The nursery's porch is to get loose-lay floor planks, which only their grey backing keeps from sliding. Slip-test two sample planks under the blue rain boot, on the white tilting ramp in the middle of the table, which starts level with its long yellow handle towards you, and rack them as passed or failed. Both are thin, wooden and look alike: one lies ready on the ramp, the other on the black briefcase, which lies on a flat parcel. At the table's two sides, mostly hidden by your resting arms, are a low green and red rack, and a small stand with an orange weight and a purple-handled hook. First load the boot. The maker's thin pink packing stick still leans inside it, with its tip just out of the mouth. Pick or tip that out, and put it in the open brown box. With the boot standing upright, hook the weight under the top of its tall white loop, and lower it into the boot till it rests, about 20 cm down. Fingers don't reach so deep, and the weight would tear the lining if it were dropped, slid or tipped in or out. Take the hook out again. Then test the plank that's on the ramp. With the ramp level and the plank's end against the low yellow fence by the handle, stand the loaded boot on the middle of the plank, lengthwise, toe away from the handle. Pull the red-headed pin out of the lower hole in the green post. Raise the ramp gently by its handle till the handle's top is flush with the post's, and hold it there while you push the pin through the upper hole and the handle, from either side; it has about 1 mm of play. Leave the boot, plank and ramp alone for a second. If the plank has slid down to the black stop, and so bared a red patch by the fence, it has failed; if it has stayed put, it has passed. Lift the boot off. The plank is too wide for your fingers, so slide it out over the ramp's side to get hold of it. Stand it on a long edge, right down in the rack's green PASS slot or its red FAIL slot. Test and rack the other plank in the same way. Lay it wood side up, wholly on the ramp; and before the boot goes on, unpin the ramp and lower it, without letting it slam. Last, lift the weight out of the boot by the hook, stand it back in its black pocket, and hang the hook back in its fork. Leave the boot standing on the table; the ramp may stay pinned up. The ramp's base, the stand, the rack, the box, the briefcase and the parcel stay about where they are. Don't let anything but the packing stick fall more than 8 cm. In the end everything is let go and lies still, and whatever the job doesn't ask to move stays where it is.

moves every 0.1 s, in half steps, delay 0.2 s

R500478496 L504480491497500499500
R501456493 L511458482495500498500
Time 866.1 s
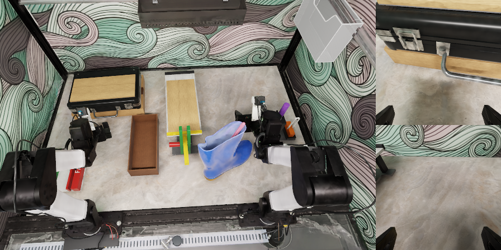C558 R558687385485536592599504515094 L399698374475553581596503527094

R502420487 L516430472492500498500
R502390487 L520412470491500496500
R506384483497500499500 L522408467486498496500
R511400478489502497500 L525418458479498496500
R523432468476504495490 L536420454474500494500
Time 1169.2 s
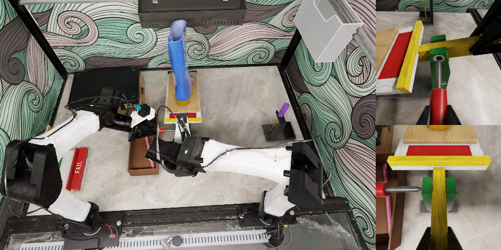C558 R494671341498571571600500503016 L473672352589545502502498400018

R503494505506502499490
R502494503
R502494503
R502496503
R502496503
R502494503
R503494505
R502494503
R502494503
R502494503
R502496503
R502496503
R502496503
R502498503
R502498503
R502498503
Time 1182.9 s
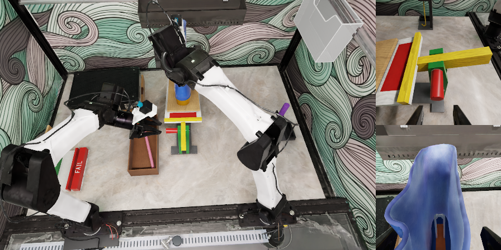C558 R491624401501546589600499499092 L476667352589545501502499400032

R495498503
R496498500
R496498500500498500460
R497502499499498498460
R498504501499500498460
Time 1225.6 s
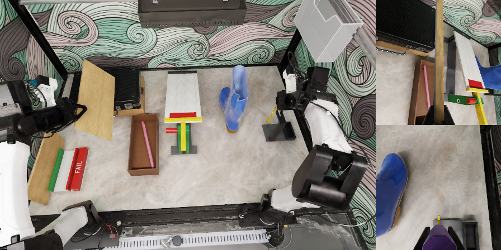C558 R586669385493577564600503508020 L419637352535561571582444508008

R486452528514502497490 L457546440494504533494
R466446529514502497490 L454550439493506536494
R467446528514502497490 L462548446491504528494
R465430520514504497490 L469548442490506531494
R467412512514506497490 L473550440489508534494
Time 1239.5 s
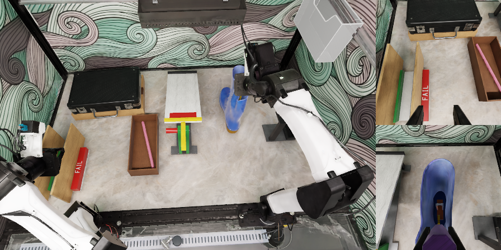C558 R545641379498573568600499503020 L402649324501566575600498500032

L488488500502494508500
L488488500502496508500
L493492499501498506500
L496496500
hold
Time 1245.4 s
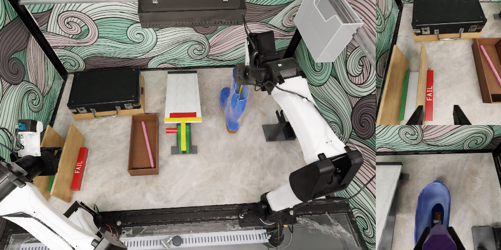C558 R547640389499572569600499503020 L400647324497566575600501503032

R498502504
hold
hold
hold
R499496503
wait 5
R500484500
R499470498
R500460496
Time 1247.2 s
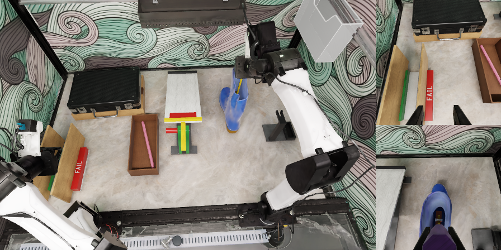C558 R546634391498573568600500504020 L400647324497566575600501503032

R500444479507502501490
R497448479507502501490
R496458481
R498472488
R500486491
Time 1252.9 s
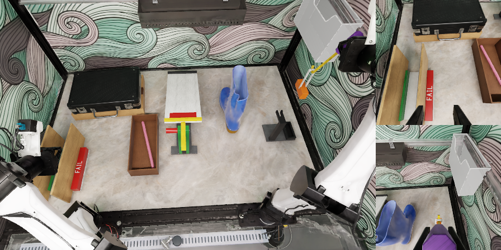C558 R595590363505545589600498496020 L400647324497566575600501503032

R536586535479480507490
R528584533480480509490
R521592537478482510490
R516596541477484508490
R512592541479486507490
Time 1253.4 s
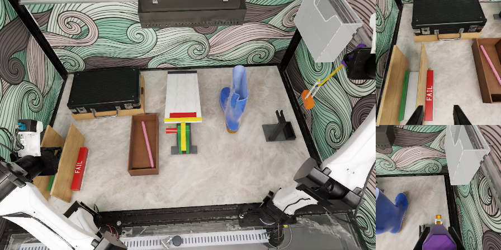C558 R603601365502555584600497499020 L400647324497566575600501503032

R516594544478488506490
R517596546480490505490
R517590543481492504490
R515596540481492504490
R511590535486492503490
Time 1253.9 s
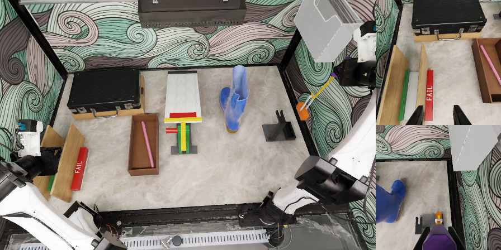C558 R606618369499567574600499502020 L400647324497566575600501503032

R508576530489492504490
R503568521493492504490
R500554516498492504490
R496554514500492504490
R492536509500492504490
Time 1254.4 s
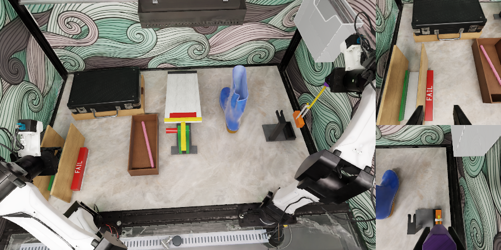C558 R608630372499573569600499502020 L400647324497566575600501503033

R489524509503492505490
R488518507505492504490
R487524505503492505490
R486528503501492506490
R487528505501492506490
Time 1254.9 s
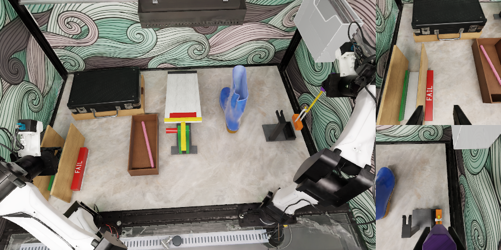C558 R609637373500573569600498502020 L400647324497566575600501503033

R486528503501492506490
R486522503501492506490
R486516503501492506490
R486512503501492506490
R486510503501492506490
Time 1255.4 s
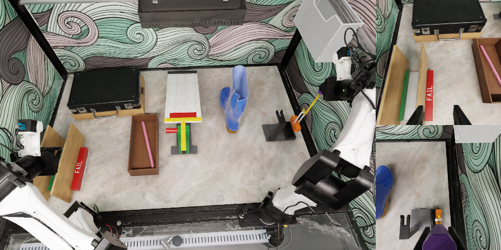C558 R609640373500573569600498502020 L400647324497566575600501503033

R485512502499492507490
R485512502499492507490
R485512502499492507490
R485508502499492507490
R488504502501494506490
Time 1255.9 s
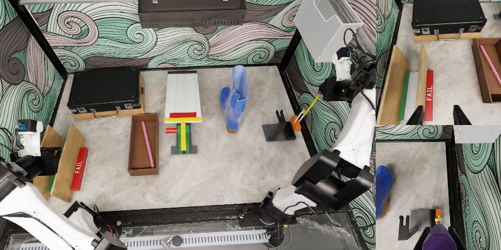C558 R609641373499573569600498503020 L400647324497566575600501503033

R491502500500496504490
R494504501
R497504499
R499504498
R499504498
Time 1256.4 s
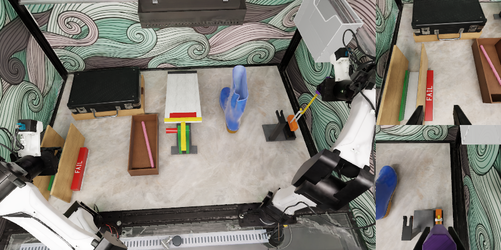C558 R607641374496572570600500506020 L400647324497566575600501503033

R499504498
R499504498
hold
hold
hold
hold
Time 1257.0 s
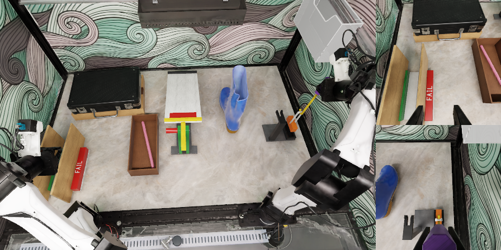C558 R607641374496572569600501506020 L400647324497566575600501503033

hold
R503506498
R503510494
R504514491
R505510488
R507498492
R506488494507500496490
R507484496507500496490
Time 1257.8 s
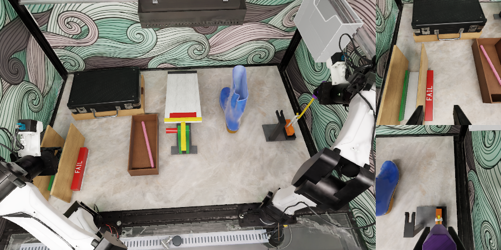C558 R606645373493575566600503506020 L400647324497566575600501503033

R508486498507500496490
R506492499507500496490
R506496499507500496490
R504502500505500497490
R504504500
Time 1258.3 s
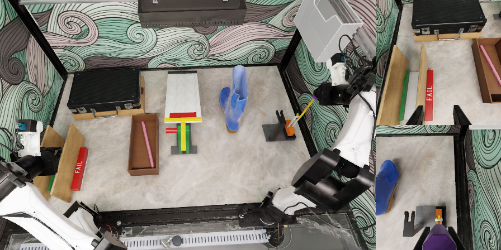C558 R606645372494574567600502507020 L400647324497566575600501503033

R504506500
R504506500
R504498500505502497490
R504494500505502497490
R504488500505502497490
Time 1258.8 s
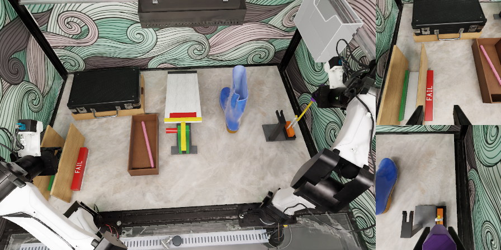C558 R606649372494574567600503507020 L400647324497566575600501503033

R503488498505502497490
R503490498
R503490498
R504490500
R504494500
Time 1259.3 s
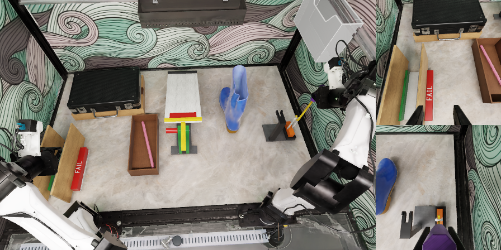C558 R606648372494574567600502507020 L400647324497566575600501503033

R503498501
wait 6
R500504500
R500510500
R500518500
R500522500
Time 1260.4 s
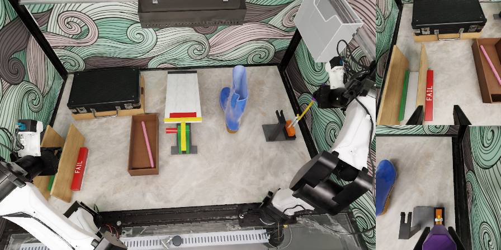C558 R607648372495573569600501506020 L400647324497566575600501503033

R500526500
R502536499
R503548501
R503556501
R503548498492502502490
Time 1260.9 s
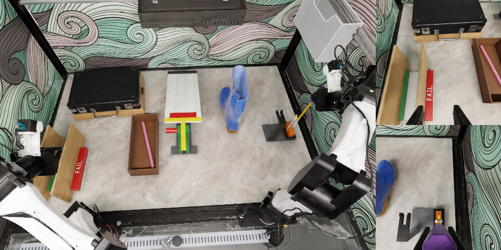C558 R606651372496570571600499507020 L400647324497566575600501503033

R503536498492502502490
R503524498492502502490
R502522496492502502490
R503524485492502502490
R502524476490502503490
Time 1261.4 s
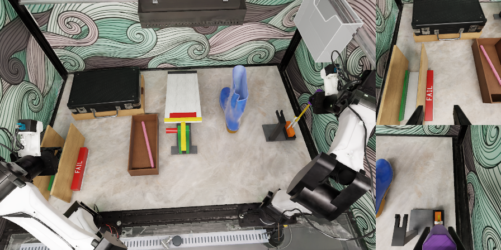C558 R607654373496570571600499507020 L400647324497566575600501503033

R502524471490500503490
R499520478492500502490
R495524475490498503490
R496528472489498504490
R497528470488498502490
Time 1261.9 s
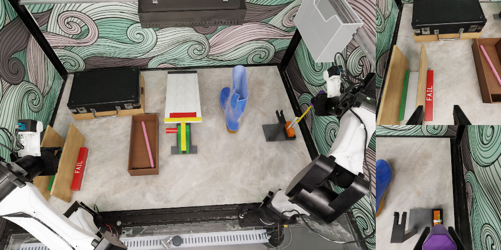C558 R608653371496569572600499506020 L400647324497566575600501503033

R497528467488500502490
R492530470486498503490
R492530474485498506490
R493532479485498506490
R493534483485500506490
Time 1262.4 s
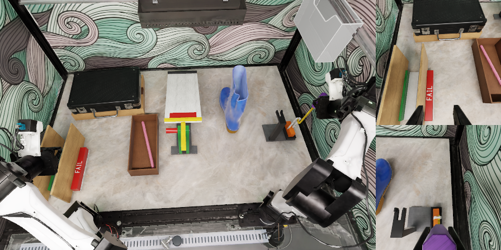C558 R608652368497568574600498506020 L400647324497566575600501503033

R493532483485500506490
R493532483485500506490
R494530485487500505490
R497524490489500504490
R501518493492502502490
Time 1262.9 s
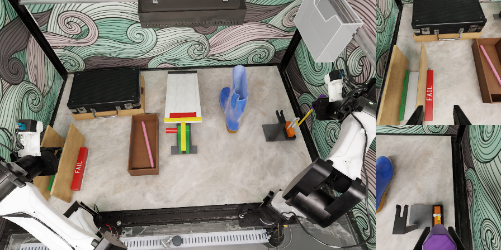C558 R607654367495569572600499507020 L400647324497566575600501503033

R503512498494502501490
R504508500
R503506501
hold
hold
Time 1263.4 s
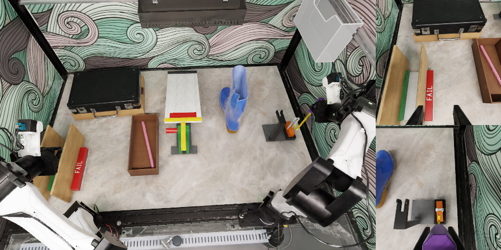C558 R607656365495572569600501506020 L400647324497566575600501503033

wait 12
R487496501
R472494500
R462494498
R451492495
R457494508
R463500523
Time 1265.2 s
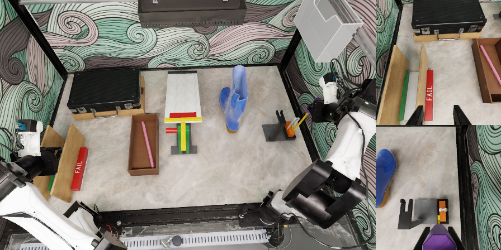C558 R604656366494573569600501507020 L400647324497566575600501503033

R476506543
R488510555
R495514565500506500490
R499510572502506499490
R497498573505506497490
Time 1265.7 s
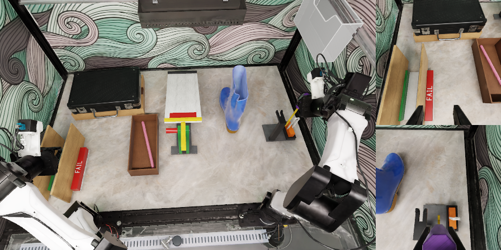C558 R596658372492574567600502509020 L400647324497566575600501503033

R495492572507506496490
R484500564507506496490
R474510556507506496490
R482506538505506497490
R482516524505506497490
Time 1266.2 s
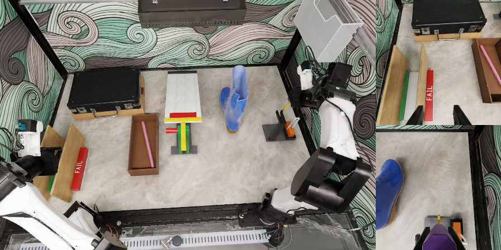C558 R592661384493574567600502509020 L400647324497566575600501503033

R482526513503506498490
R476534507
R478522506
R489506501505504497490
R497496495507504496490
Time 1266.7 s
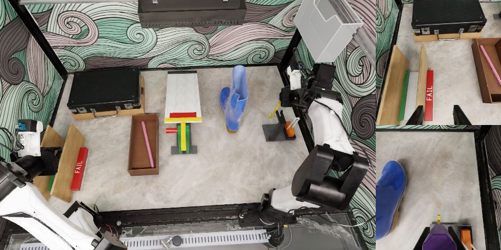C558 R587666386493574567600502508020 L400647324497566575600501503033

R500494488507504496490
R500494484507504496490
R500494484506504499490
R501496486506502499490
R504494491505502497490
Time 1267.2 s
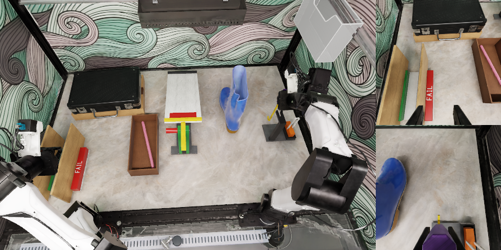C558 R586668384494574567600501507020 L400647324497566575600501503033

R502494496505502497490
R502492499505502497490
R502492499
R503492498
R503492498
R503492498
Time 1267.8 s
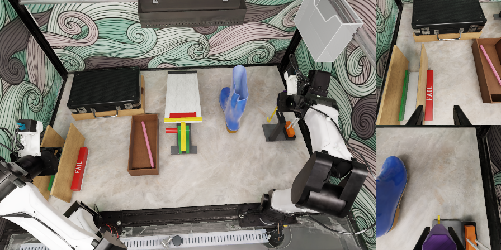C558 R586668383494574567600501507020 L400647324497566575600501503033

R503494501
hold
hold
hold
hold
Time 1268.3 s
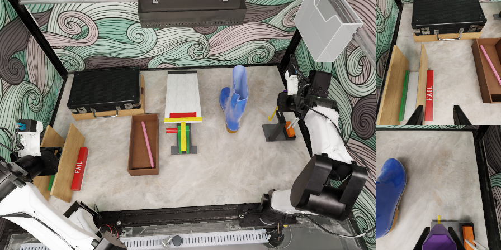C558 R586667383496572569600500506020 L400647324497566575600501503033

R500502491
R498504485
R499502478
R500500475
R501500474
R500502472
R498504471
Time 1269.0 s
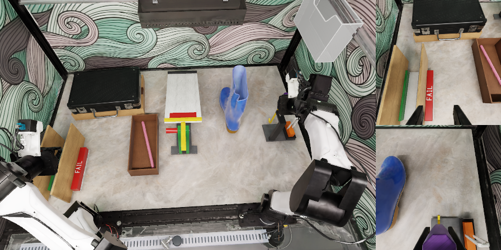C558 R587667379497572570600500505020 L400647324497566575600501503033

R495506471498494501490
R496508468497494502490
R497510467497494502490
R498510476496496500490
R497510486496496500490
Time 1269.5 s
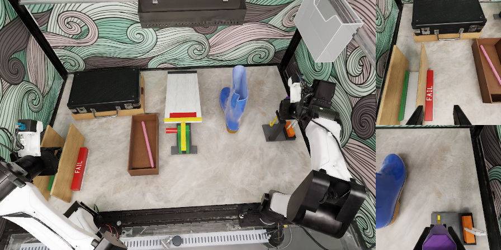C558 R587667375497571571600500504020 L400647324497566575600501503033

R497508490496496500490
R496508493496496500490
R496516493496496500490
R496522493496496500490
R497524495496496500490
R499520498
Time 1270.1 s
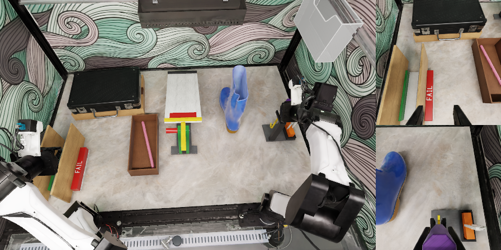C558 R587668373497571570600500504020 L400647324497566575600501503033

R499514503
R500516504
R498510505
R498506505
R498502505
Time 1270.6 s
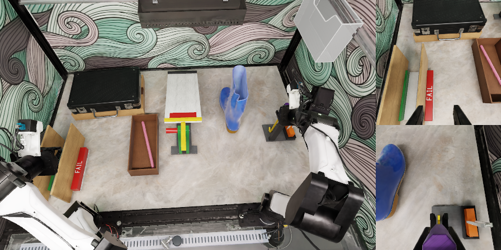C558 R587672372496572569600501505020 L400647324497566575600501503033

R498502505
R498502505
R498502505
R498502504
R499502503
